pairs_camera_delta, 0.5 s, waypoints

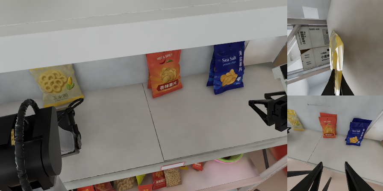R 305 13 516, -37 -26 89, 90 -33 28, 53. L -391 159 689, -92 13 36, 36 64 68, 10. Camera 682, 0 -64 -76

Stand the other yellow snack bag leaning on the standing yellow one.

R: position x=+0 y=+0 z=+0 rotation rx=+0.1 ry=+0.0 rz=+0.0 grip=+1 | L: position x=+2 y=-124 z=-121 rotation rx=+20.1 ry=+9.7 rz=-19.6 grip=-4
